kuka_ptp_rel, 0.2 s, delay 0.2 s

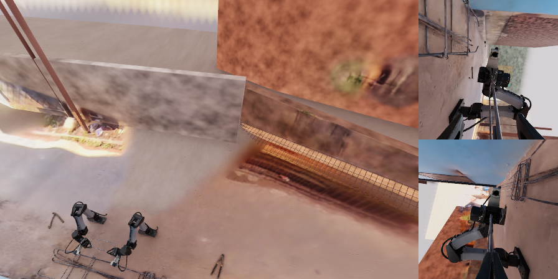R joints 13 94 29 70 -62 89, 305 -88 216, 26 97 3, 9 1 -100, 4. L joints -8 88 32 49 68 -88, 310 112 210, 24 -97 -4, 8 -2 100, 58. Camera 646 1150 2292, -68 -16 -71, -22 98 0

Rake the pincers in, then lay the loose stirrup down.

R: PTP_REL {A1 0.00, A2 0.00, A3 0.00, A4 -0.05, A5 0.01, A6 0.00}
R: GRIP(0.0)
L: PTP_REL {A1 -0.35, A2 0.08, A3 0.00, A4 0.33, A5 -0.30, A6 -0.33}
L: GRIP(35.2)
